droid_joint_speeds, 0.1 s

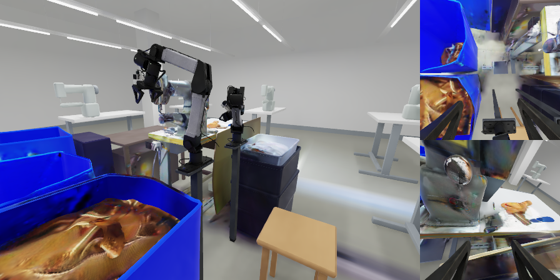R joints -71 44 17 -4 -51 -43, 206 -401 162, 92 -24 -32, -15 -95 28, 70. L joints 13 77 100 -83 7 11, 283 276 320, 48 0 -88, 0 -100 0, 92. Camera -524 910 369, 53 -81 -26, -84 -55 0

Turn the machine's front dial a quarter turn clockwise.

[0.34, 0.06, -0.13, 0.48, 0.07, 0.07, 0.20, 0.00, 0.00, 0.00, 0.00, 0.00, 0.00, 0.00]
